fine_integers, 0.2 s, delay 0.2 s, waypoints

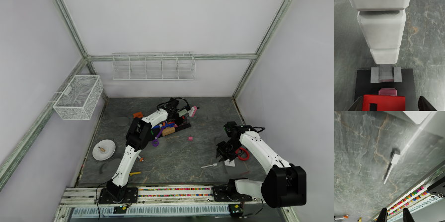R 158 -249 114, -15 27 -95, -87 -49 0, 19. L 471 -81 63, 24 -65 -72, -94 -34 0, 65. Camera -114 58 871, 64 -2 -77, -2 -100 1
15805,-24855,11370,-25548,14852,4026,1912,47058,-8103,6274,21074,-14815,8471,6542

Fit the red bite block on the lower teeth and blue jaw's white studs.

15901,-24874,11454,-25612,14944,3939,1933,47855,-7638,6976,21029,-14719,8922,6636
